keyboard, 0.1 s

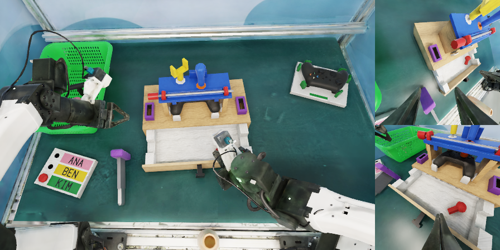R 53 602 225, -48 54 68, 82 1 57, 0. L -218 545 319, 55 78 31, 83 -46 -33, 60. Camera 708, -4 88 47, 100 5 0

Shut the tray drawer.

R> f6 s6 k1 l1 L> a1 f1 s1 k1 j1 x1
